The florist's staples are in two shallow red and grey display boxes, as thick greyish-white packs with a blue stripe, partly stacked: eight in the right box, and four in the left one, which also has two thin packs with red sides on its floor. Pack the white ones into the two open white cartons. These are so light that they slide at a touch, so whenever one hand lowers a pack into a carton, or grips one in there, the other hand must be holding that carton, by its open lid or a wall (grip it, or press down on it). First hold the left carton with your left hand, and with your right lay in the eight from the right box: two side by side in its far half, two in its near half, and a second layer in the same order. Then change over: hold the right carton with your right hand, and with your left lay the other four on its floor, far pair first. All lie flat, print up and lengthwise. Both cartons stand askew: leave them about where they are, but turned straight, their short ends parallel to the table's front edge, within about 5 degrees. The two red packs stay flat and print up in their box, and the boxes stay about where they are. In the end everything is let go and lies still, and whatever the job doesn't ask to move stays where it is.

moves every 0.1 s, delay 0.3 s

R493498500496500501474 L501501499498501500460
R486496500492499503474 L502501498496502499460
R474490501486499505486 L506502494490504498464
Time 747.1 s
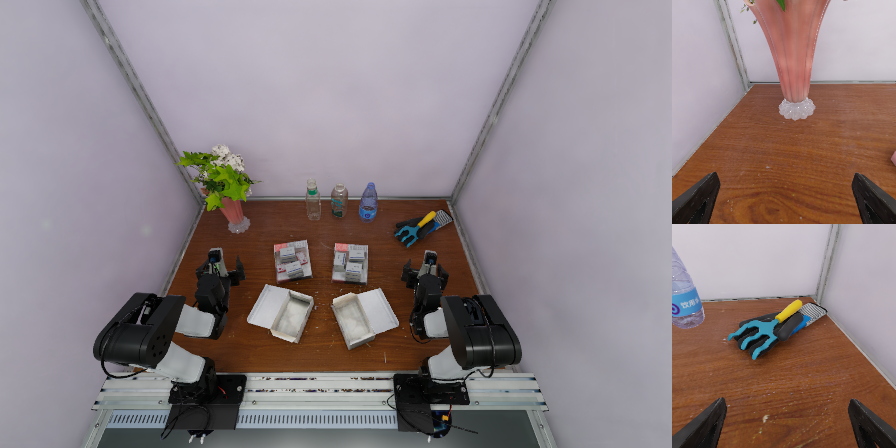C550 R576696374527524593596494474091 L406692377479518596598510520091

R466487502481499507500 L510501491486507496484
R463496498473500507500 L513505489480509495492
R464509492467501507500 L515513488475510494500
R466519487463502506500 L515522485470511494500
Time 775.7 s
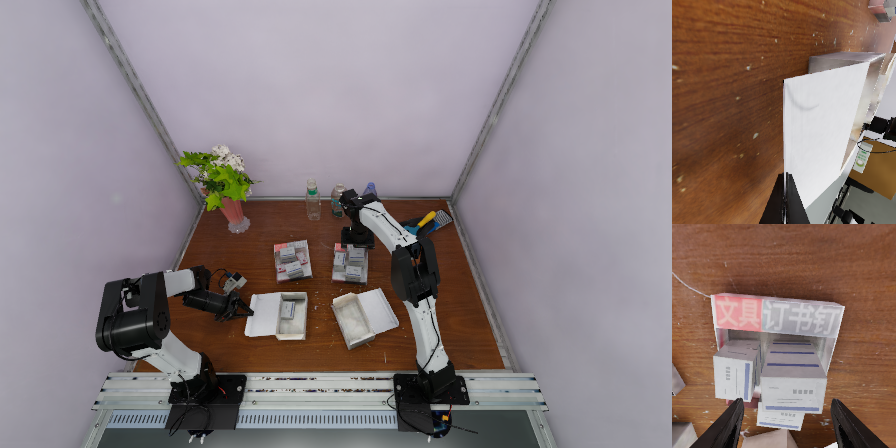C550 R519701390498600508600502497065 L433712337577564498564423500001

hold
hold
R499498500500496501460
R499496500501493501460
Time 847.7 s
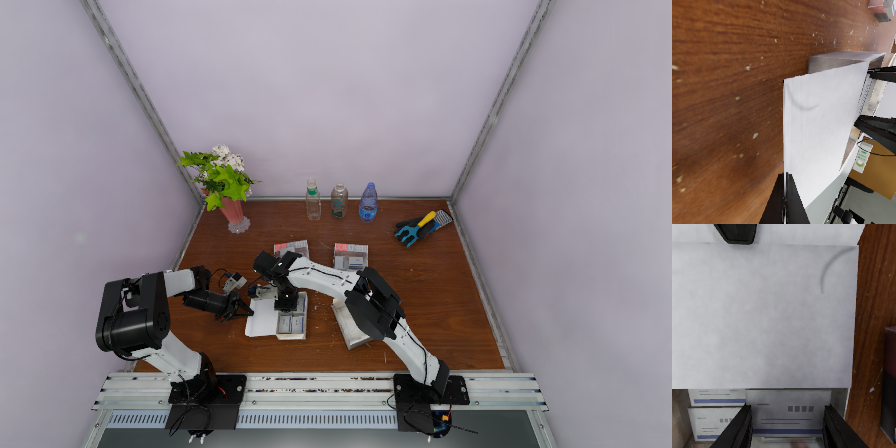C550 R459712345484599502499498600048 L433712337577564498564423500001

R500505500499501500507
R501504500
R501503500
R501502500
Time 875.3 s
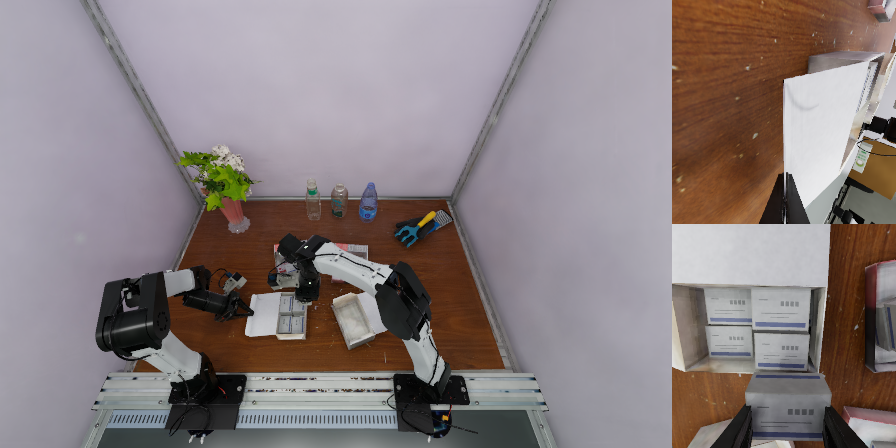C550 R473699344482598498498501600047 L433712337577564498564423500001

R480486484505502506490
R480489487505502506490
R480491487505502507490
R481493486504501506490
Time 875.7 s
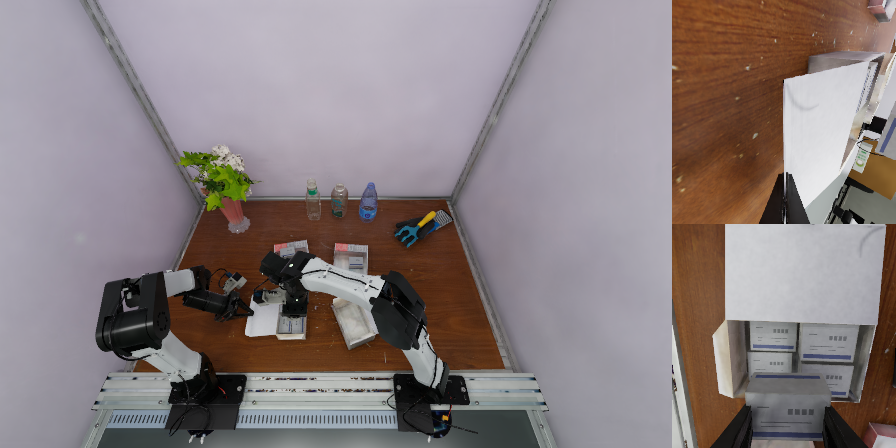C550 R467699333483598499497501600047 L433712337577564498564423500001

R485493490503501505490
R489495497503501504490
R492499502503501503490
R492501503503500502490
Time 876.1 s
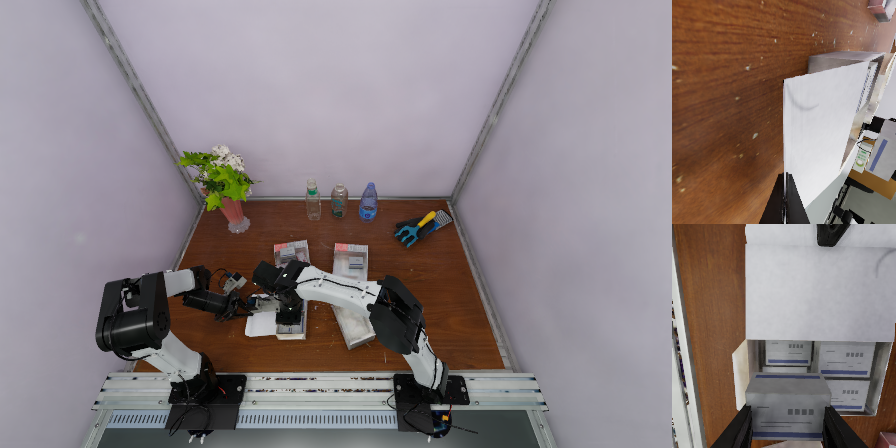C550 R463700329481598500498500600047 L433712337577564498564423500001

R493504503
R493507502502500501490
R493510502501500500490
R494510502
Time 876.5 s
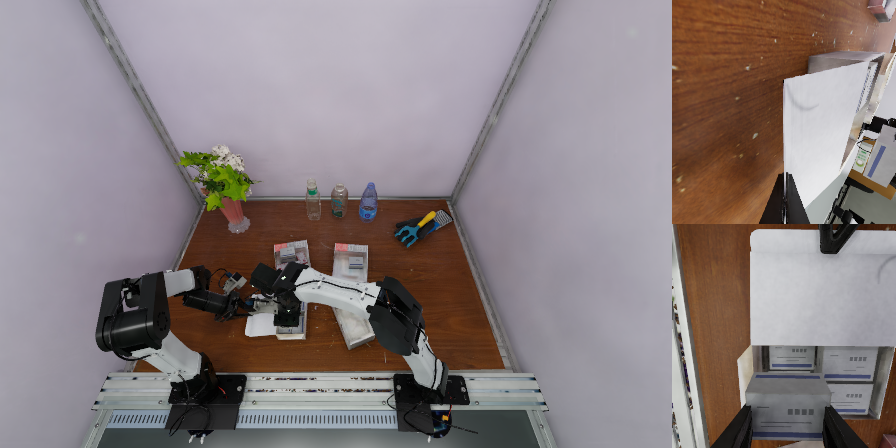C550 R462700329480598500499500600047 L433712337577564498564423500001

R494507502
R494502502
R494499502502499502490
R494499502502499502490
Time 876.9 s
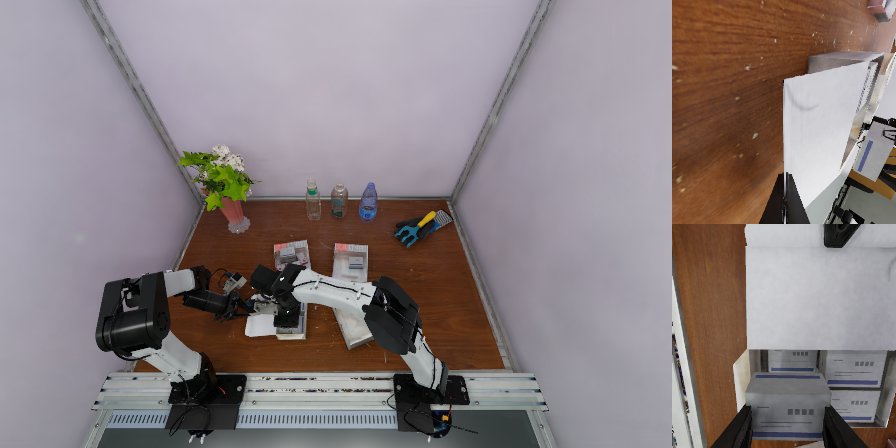C550 R462703329483598499500501600047 L433712337577564498564423500001

R494499502502499502490
R494499502502499502490
R494499501
R495500501
R496500500
R498500500
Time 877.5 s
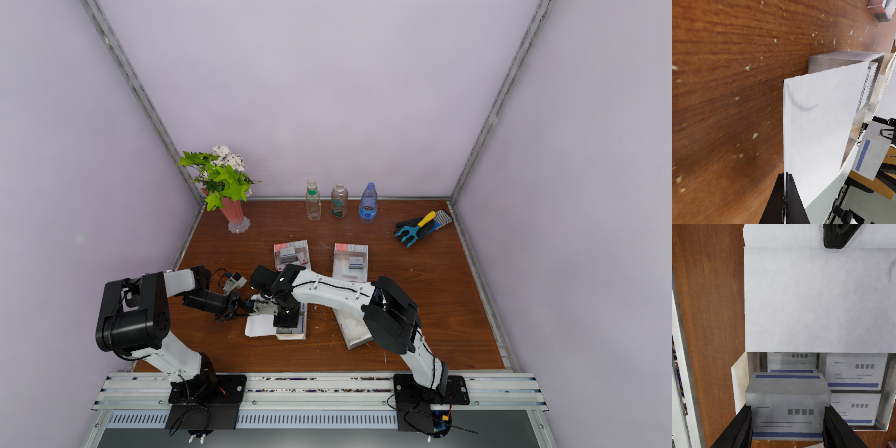C550 R462703329482598500500500600047 L433712337577564498564423500001

hold
hold
hold
R500504500500500499508
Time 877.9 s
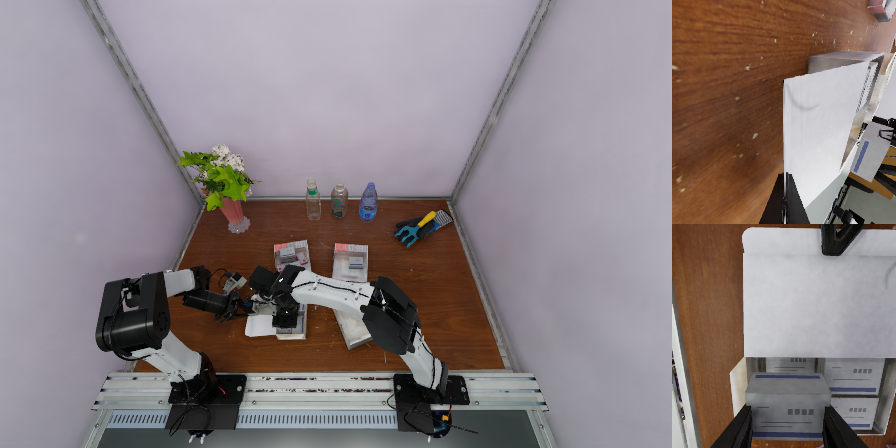C550 R461703329481598501499499600047 L433712337577564498564423500001

R500509500499500498500
R499515500
R498518500498500497500
R497516499
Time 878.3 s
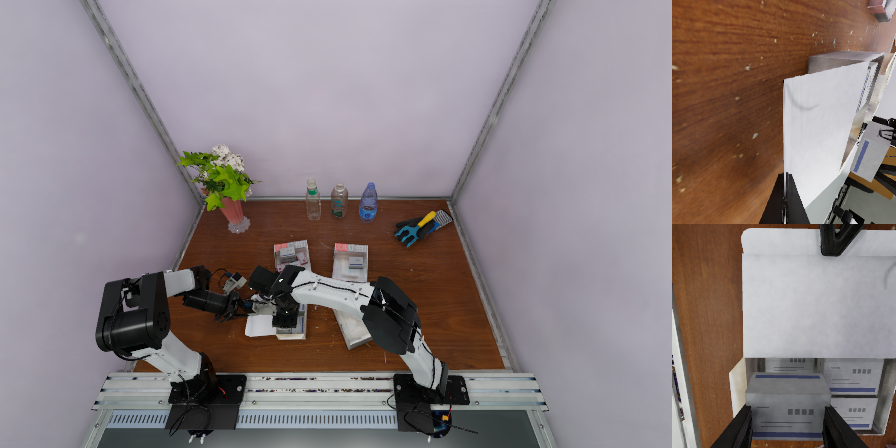C550 R461704329481598501499499600048 L433712337577564498564423500001

R496514499
R493509499498500502500
R491506499498500503500
R493507500
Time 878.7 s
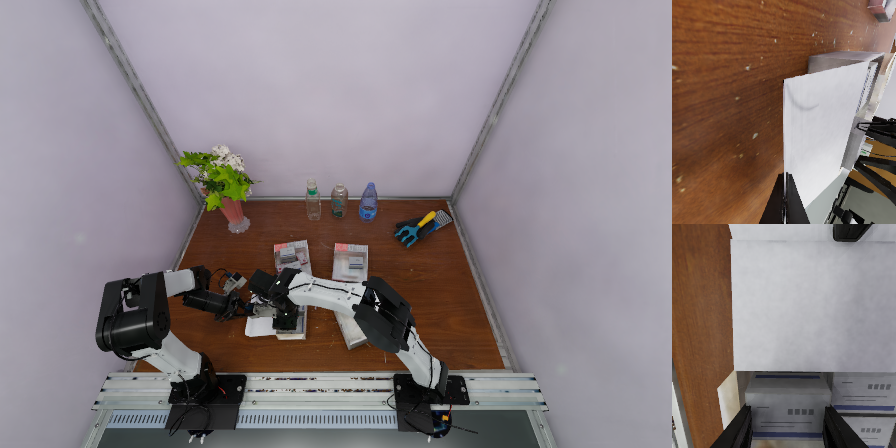C550 R461709329485599499499500600048 L433712337577564498564423500001

R495508499
R498509499498500500500
R498509499
R498507499498500500514
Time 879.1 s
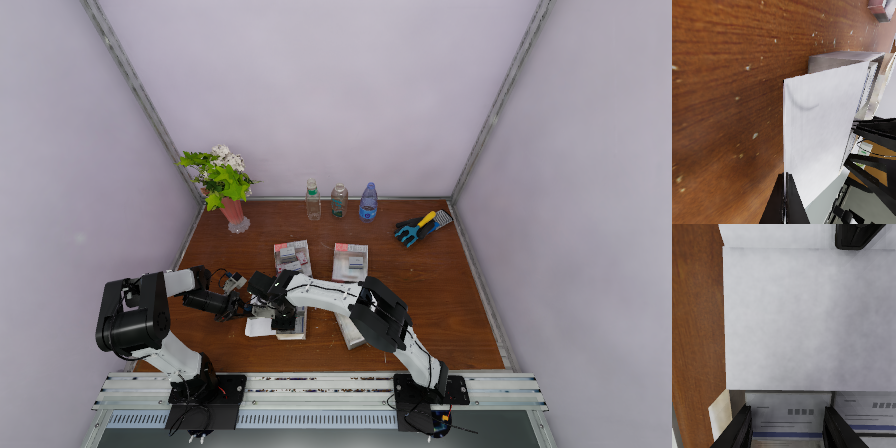C550 R459712330484599500499500600048 L433712337577564498564423500001

R498505499499500500512
R499505499498500500507
R499503499
R500502498
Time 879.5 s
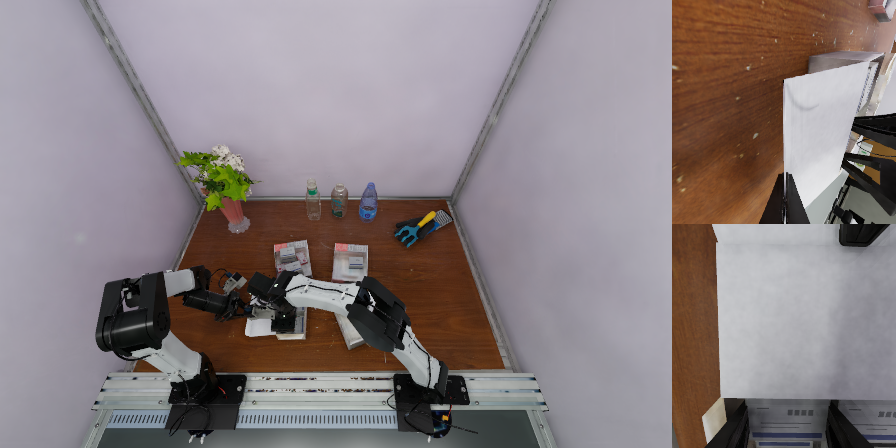C550 R459713330484599499499500600060 L433712337577564498564423500001

R500502498
R500494498499500501500
R501486499500500502500
R502475499501500504500
R503464499502500505500
R503456500502507505500
R503449501502515505500
R508450508501522504506
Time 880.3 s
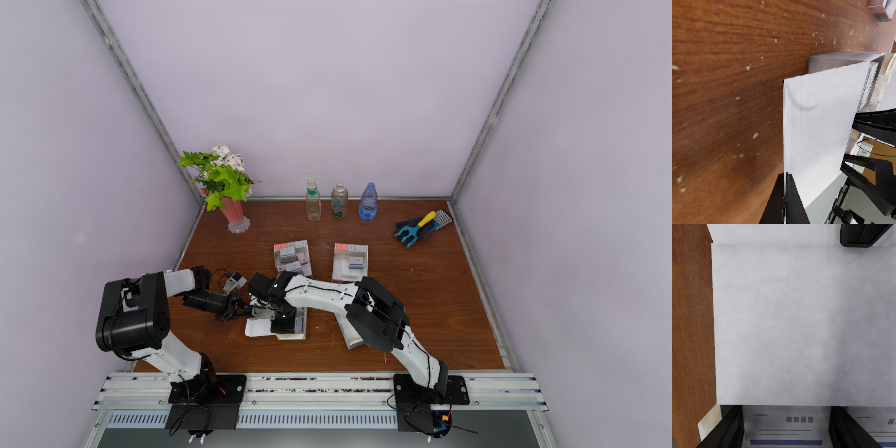C550 R459713330484599499499500600060 L433712337577564498564423500001

R516455514501527502506
R526467520500529501500
R531475526500531500500
R537482534500530500500
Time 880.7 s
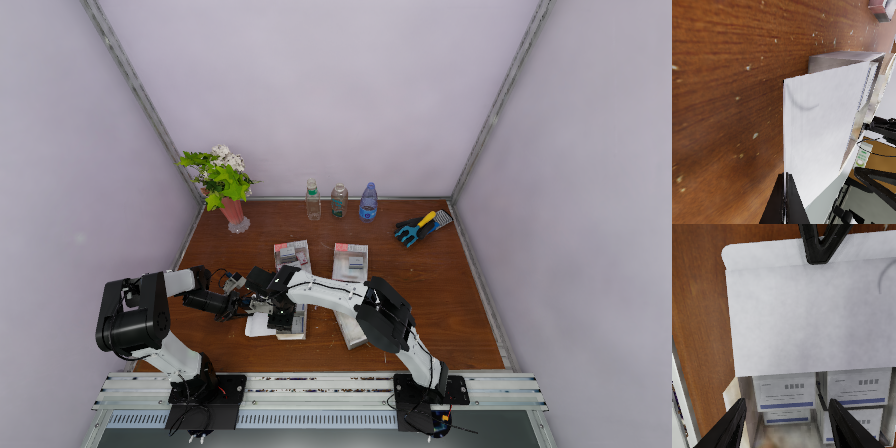C550 R459704330481598501510500599063 L433712337577564498564423500001

R541487536501529499500
R538490529501524499500
R536490529501522500500
R535489529502522501500
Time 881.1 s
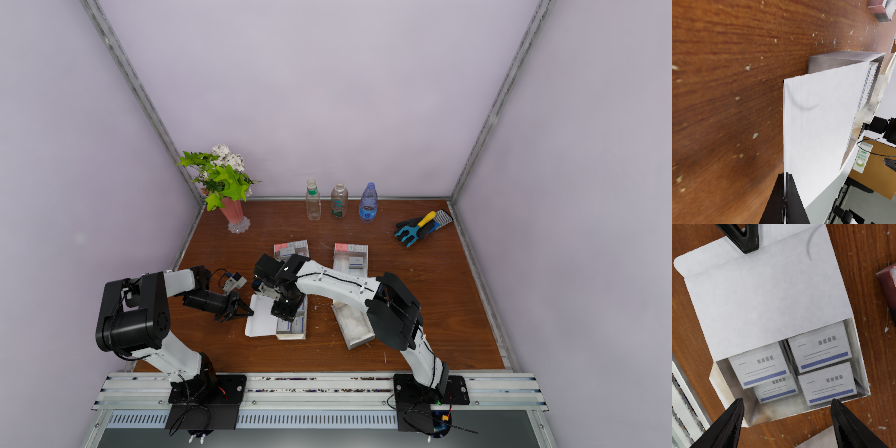C550 R467700339482598505540503592065 L433712337577564498564423500001

R532488528502520501500
R533488530502521501500
R534488532503522501500
R532489527502520500500
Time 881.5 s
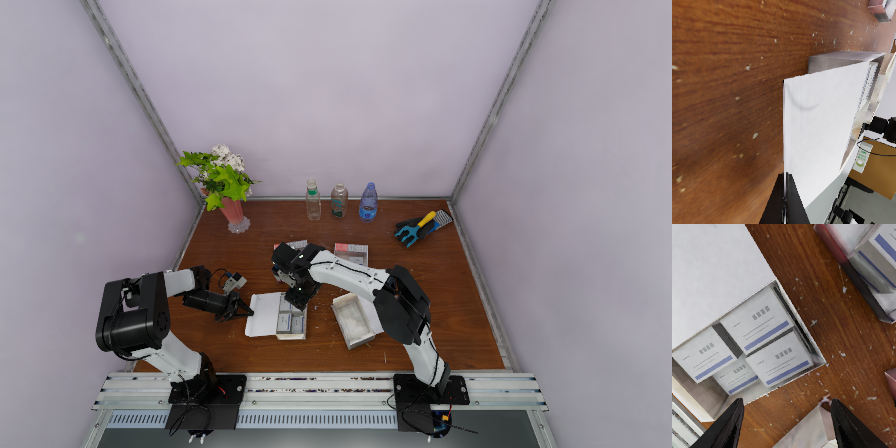C550 R476701346486599506556503583065 L433712337577564498564423500001

R534489529503521500500
R535489530503521500500
R533489527503519500500
R536490529502520500500
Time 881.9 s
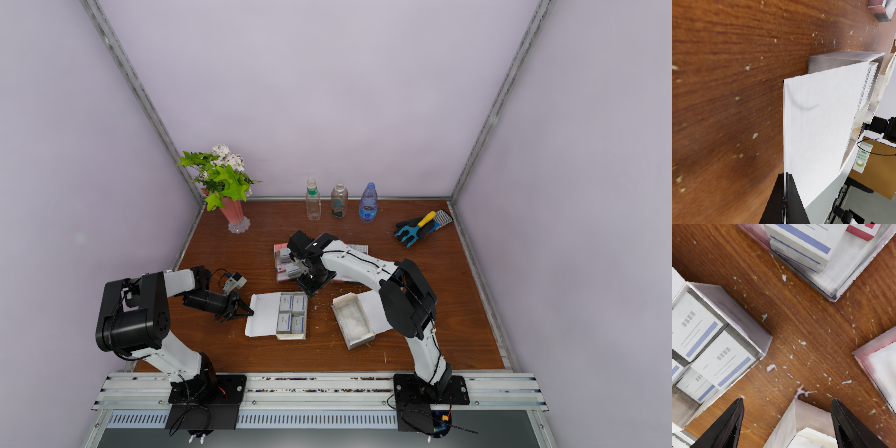C550 R485702356488599508573504569065 L433712337577564498564423500001

R537491529502521499500
R534491526502520499500
R534492528502521499500
R534493530501521498500
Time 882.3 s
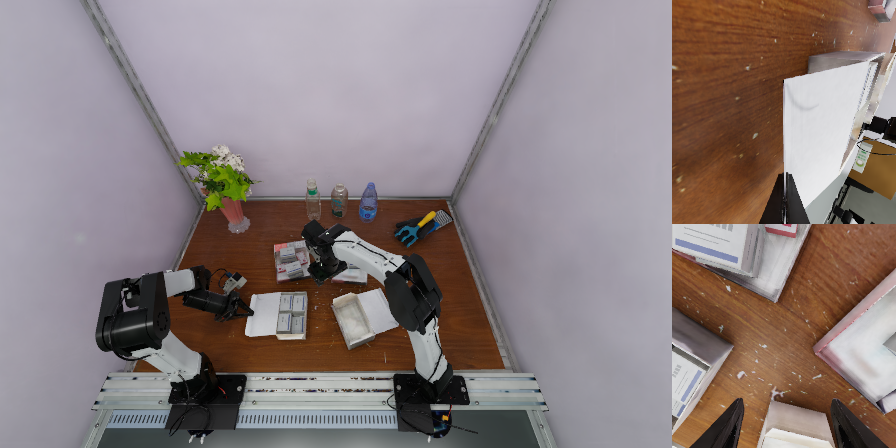C550 R493702364489599509583504556065 L433712337577564498564423500001

R531494528501520498500
R534498530500522497500
R537502528499523497500
R531501522499519497500
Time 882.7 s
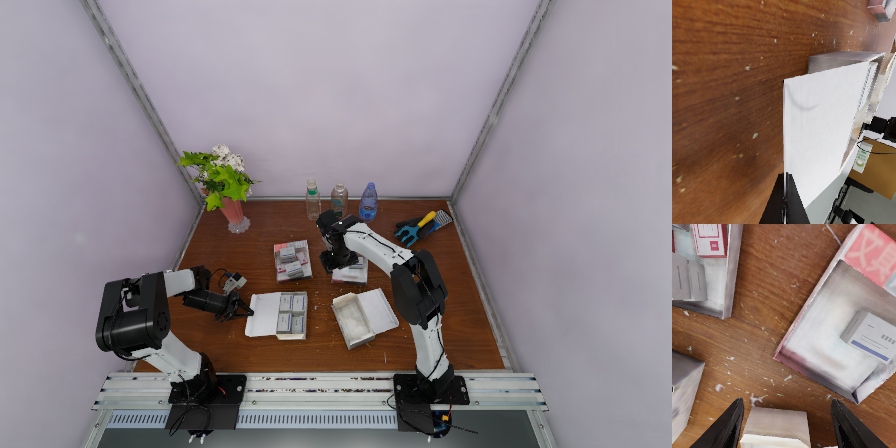C550 R503700374490599512593505536065 L433712337577564498564423500001

R530505521500519497500
R526508518500517497500
R522509516500516497500
R519511514501513497500
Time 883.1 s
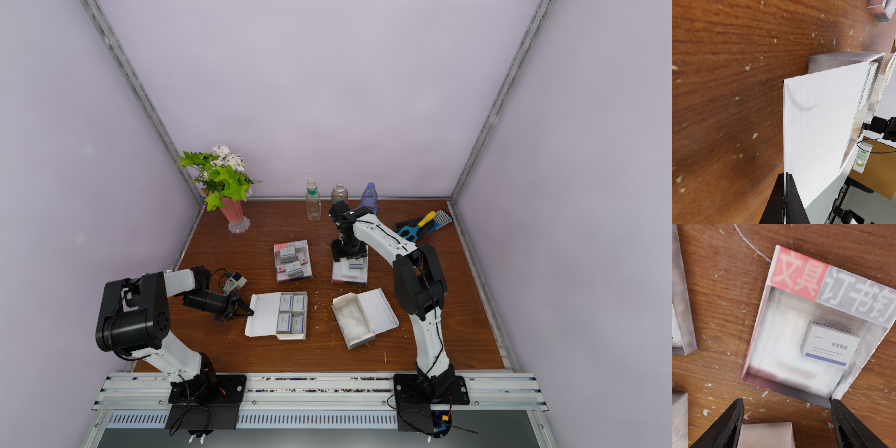C550 R512702382493599512598505518065 L433712337577564498564423500001

R515510512502511497500
R512509510502509498500
R511510508502508497500
R512512506501507497500
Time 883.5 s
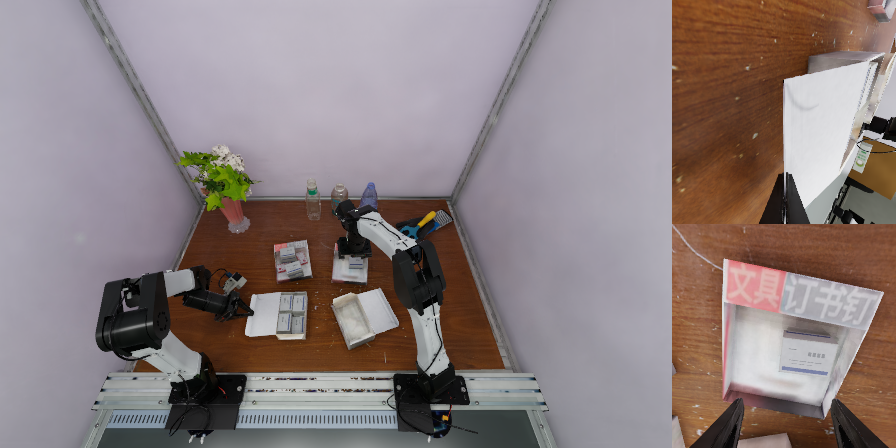C550 R516705384496599510600504507065 L433712337577564498564423500001

R513512505501506497500
R514512504500506497500
R514512504500506497500
R513511503500506497500
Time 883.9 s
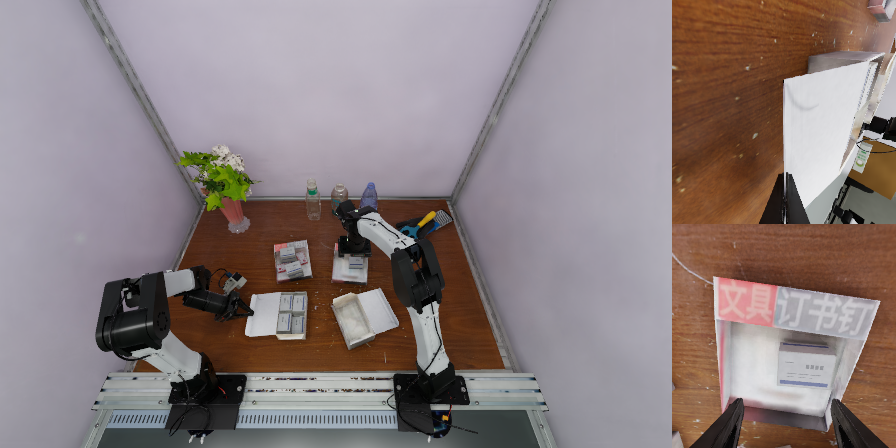C550 R516707386496599512600504502065 L433712337577564498564423500001

R512508502500505497500
R511506500500504496500
R511504500500503496500
R511504500500503496500
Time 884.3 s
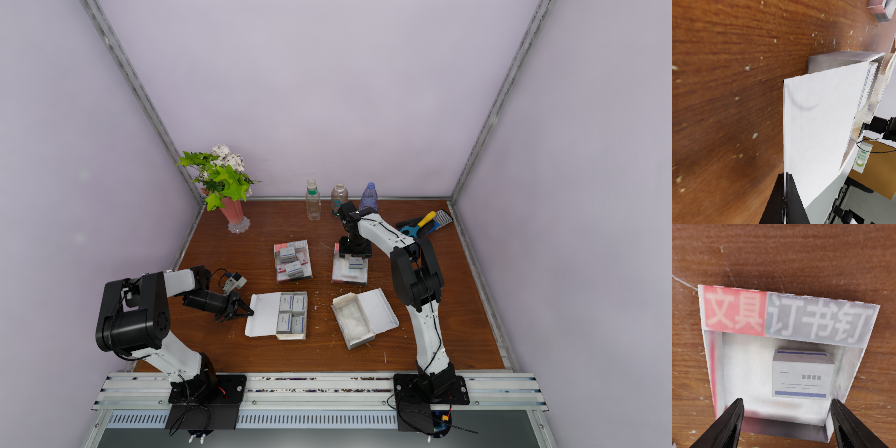C550 R517710387496599512600504499065 L433712337577564498564423500001

R511504500500503497500
R510503500500502497500
R507502500
R503499501
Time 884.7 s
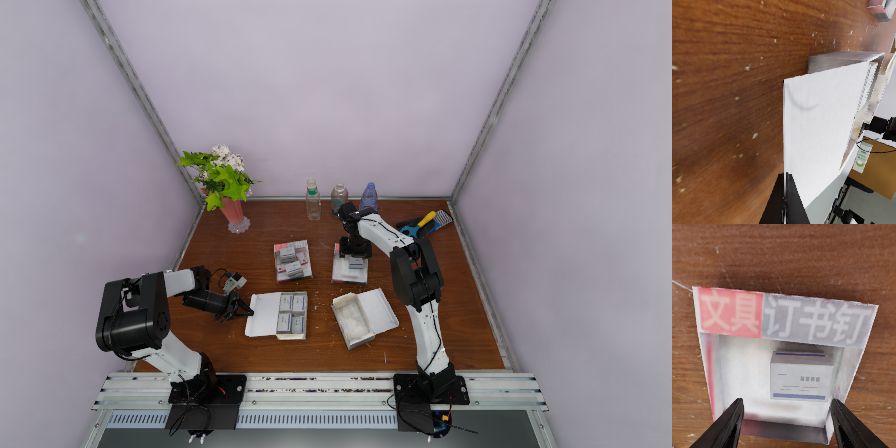C550 R518711388497599512600503498065 L433712337577564498564423500001

hold
hold
hold
hold
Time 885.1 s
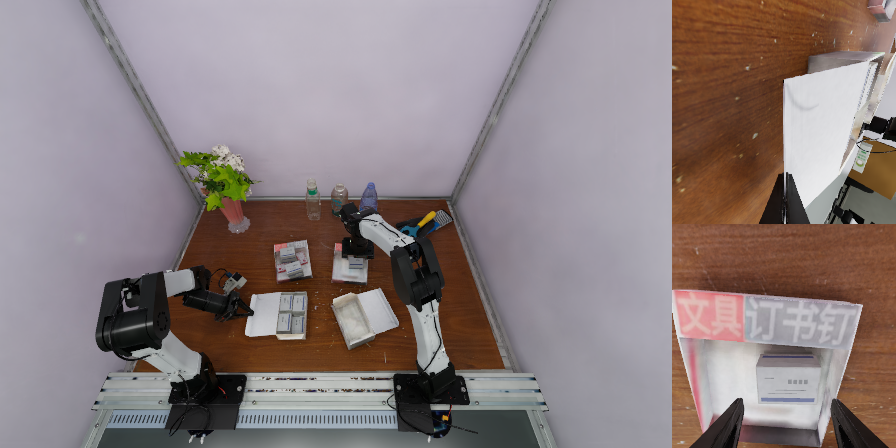C550 R520711388499599512600501496065 L433712337577564498564423500001

R499505499499500500500
R499510499
R499509499
R500512499498500499500
R499512500
R499512501498500499500
R498511501
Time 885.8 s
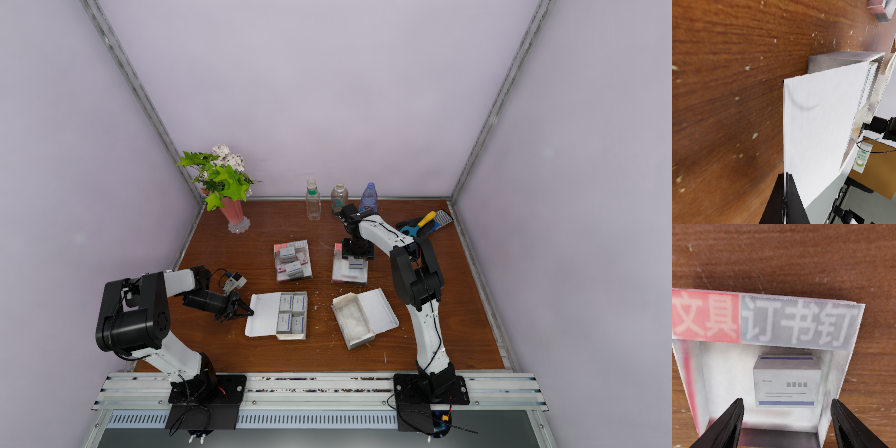C550 R520713387500599511600500496065 L433712337577564498564423500001

R498511501498500500500
R498507501
R498506502
R498504502
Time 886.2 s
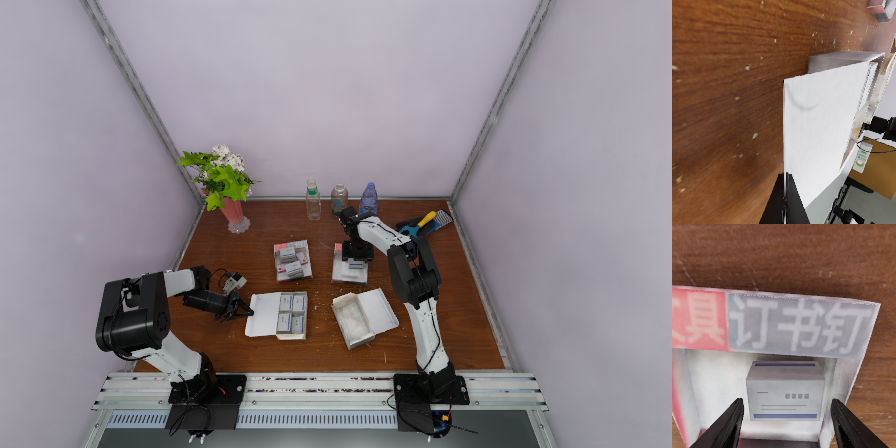C550 R520717387501600509600499496065 L433712337577564498564423500001

R498503502
R498503501
R498503500
R499503500
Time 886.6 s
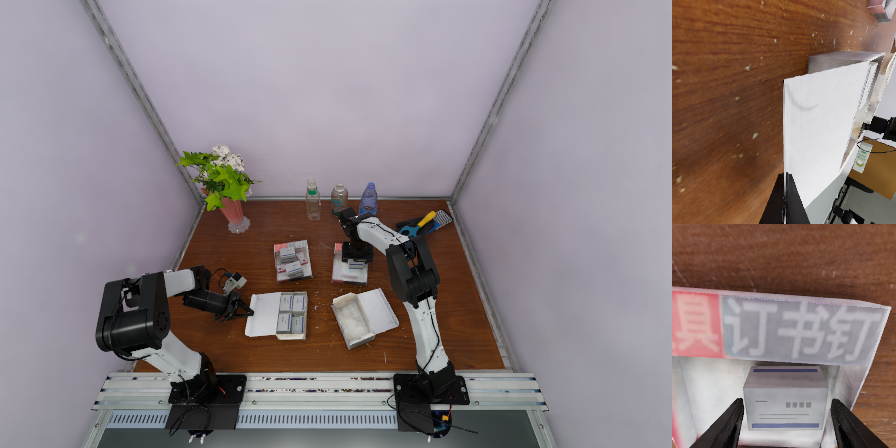C550 R520718387501600509600499496065 L433712337577564498564423500001

R499503500
R499502500
R499500500
hold
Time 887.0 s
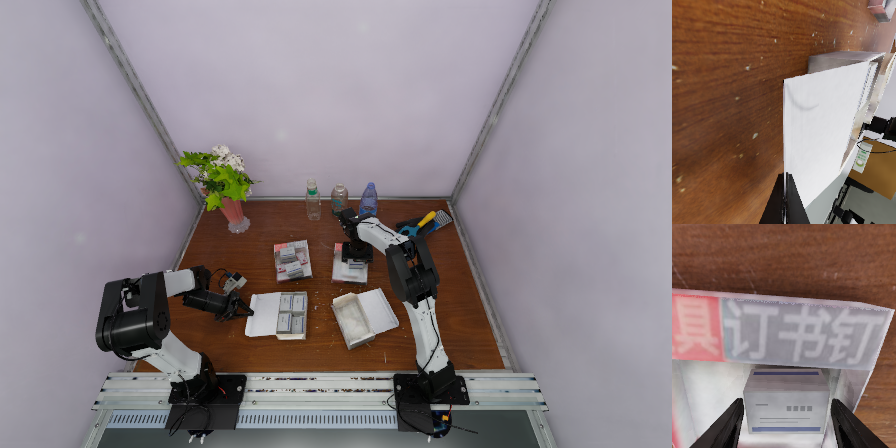C550 R520719387501600508600499496065 L433712337577564498564423500001

hold
R499499500499500500480
R499500500499500500480
R499499500500500500488
hold
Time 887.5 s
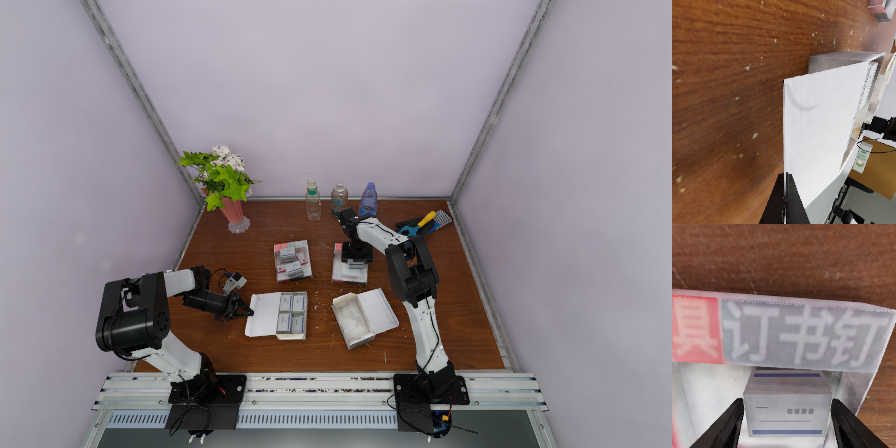C550 R520719387501600508600499496057 L433712337577564498564423500001

hold
hold
R499493501501500500481
R499487501502500501490
R499475501504500502490
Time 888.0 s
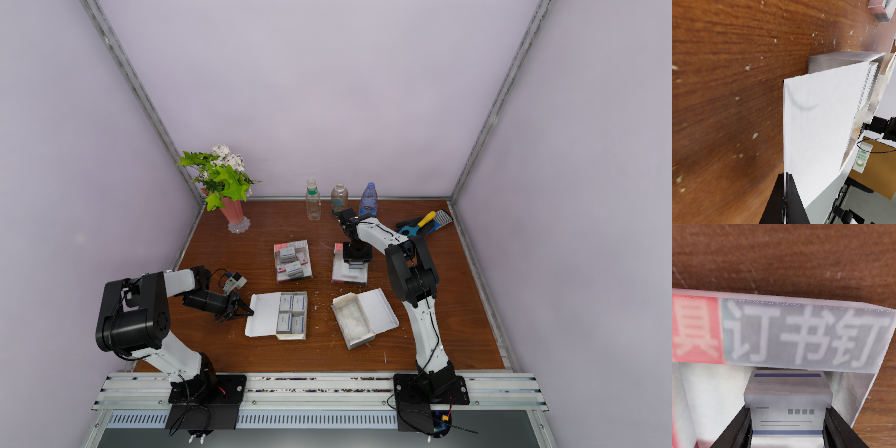C550 R520719387501600508600500496048 L433712337577564498564423500001

R499465501506500502490
R499453501507493503490
R498442502508486504490
R493437497508479504490
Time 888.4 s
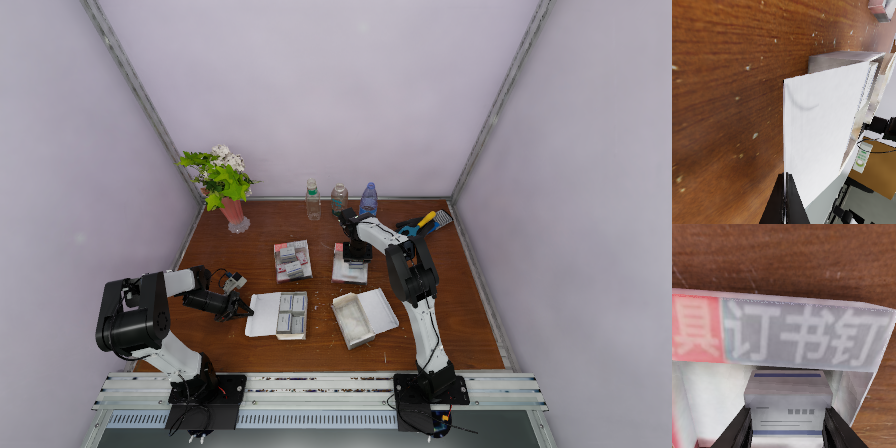C550 R520719387501600508600499496047 L433712337577564498564423500001

R488439490507475504490
R485454481506472503490
R482467476505471502490
R475479468505470502490
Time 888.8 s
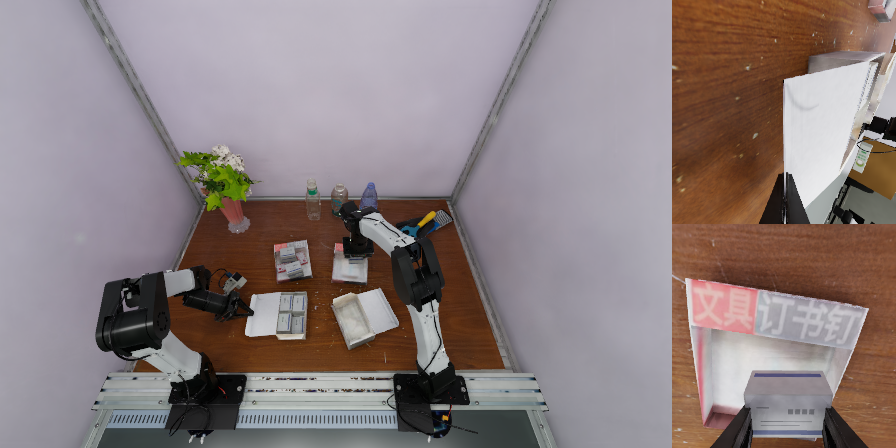C550 R519706387497599512600502509047 L433712337577564498564423500001

R470486463504471502490
R475488471504477503490
R473486474506478504490
R472485474507478505490
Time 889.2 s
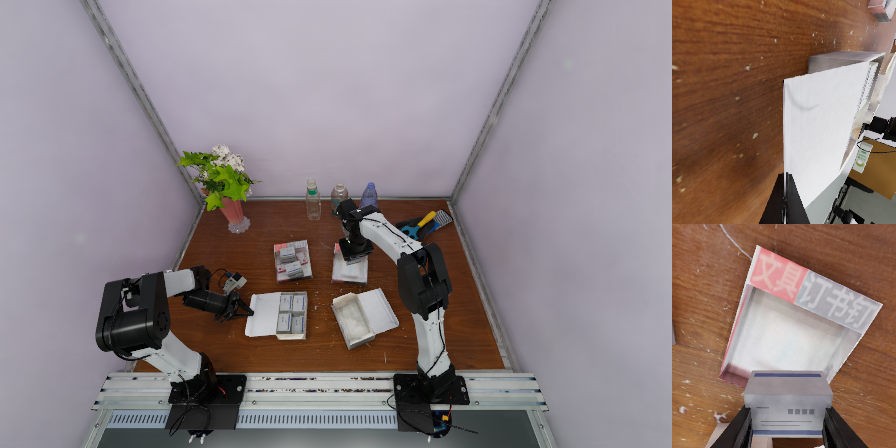C550 R514702379494599511594502535047 L433712337577564498564423500001

R477485477507481504490
R473484474507479505490
R471485472507478505490
R477486476506481505490
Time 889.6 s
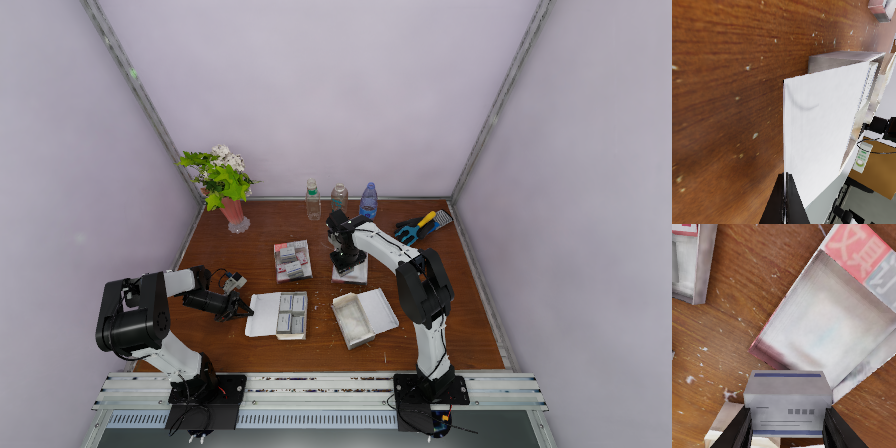C550 R507702371491599510586502551048 L433712337577564498564423500001

R474486473506480505490
R472486472506478505490
R477486476505482505490
R473486472505480505490
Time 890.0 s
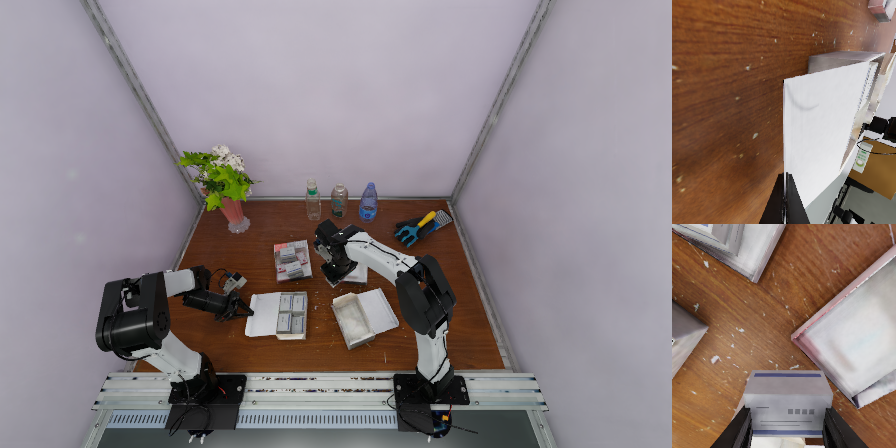C550 R499702362487599510573502568048 L433712337577564498564423500001

R473487471505479505490
R478488475505482505490
R474487471505479505490
R473487470505478506490
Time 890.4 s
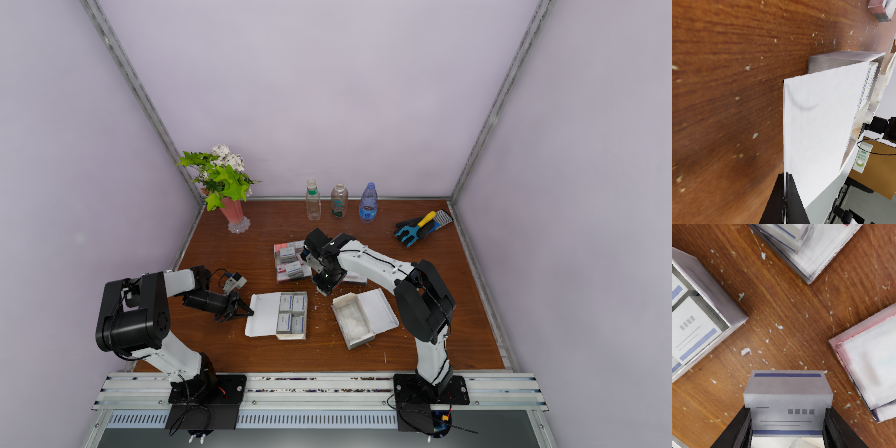C550 R491702354485598509559502580048 L433712337577564498564423500001

R477486475505481506490
R475487471504480506490
R475487471504480506490
R477487474504482506490
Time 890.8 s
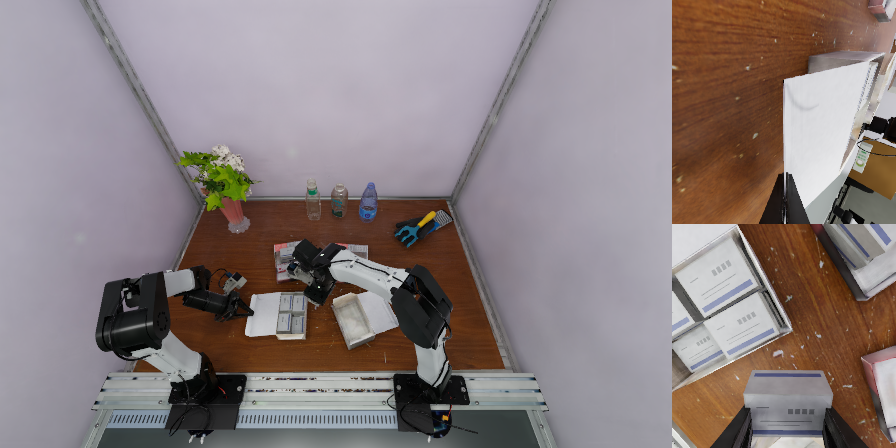C550 R485702347483598508545501589048 L433712337577564498564423500001

R477488474503480506490
R481488479503481505490
R482489482503482505490
R485489487503486505490
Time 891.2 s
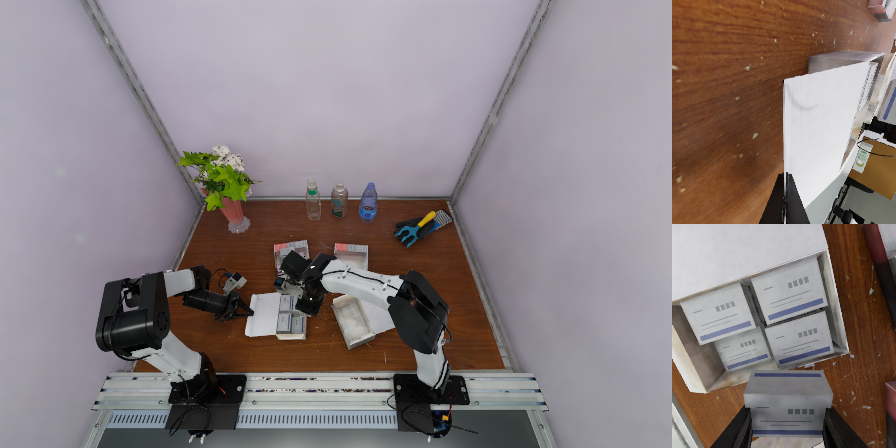C550 R478702338480598506528500596047 L433712337577564498564423500001

R486491489503488505490
R486493491502490505490
R486495491502491505490
R487497491502491505490
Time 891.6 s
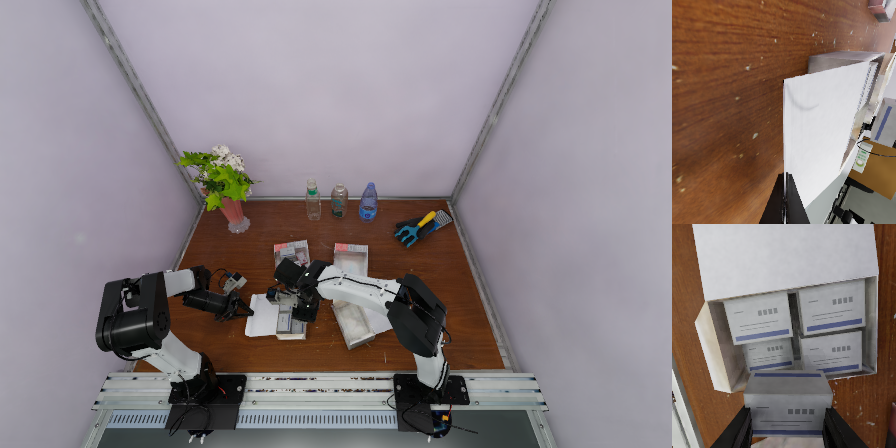C550 R474702333479598504513499599048 L433712337577564498564423500001

R487498491501491505490
R488501491501491504490
R490502490500492503490
R492502491500494502490
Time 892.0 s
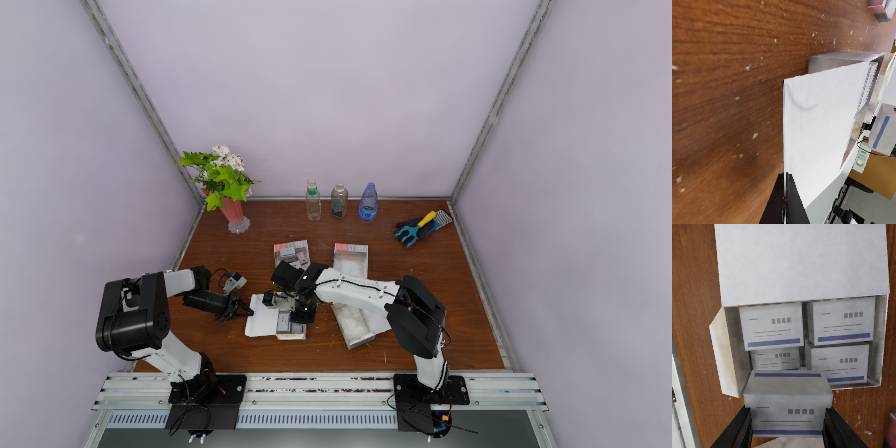C550 R472702332477597504507498600048 L433712337577564498564423500001

R494500493500495502490
R495498495500496503490
R495498496500497503490
R495498496500497503490
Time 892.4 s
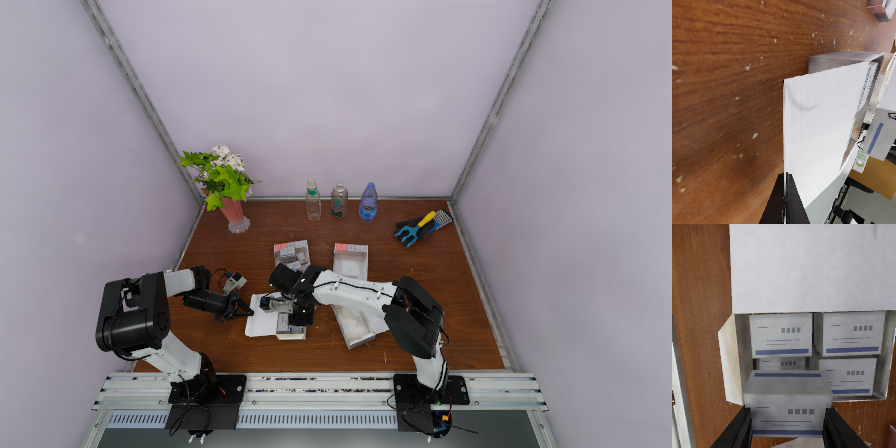C550 R471703330476597503502497600048 L433712337577564498564423500001

R496498495500497503490
R497498496500498502490
R499498496
R500497498
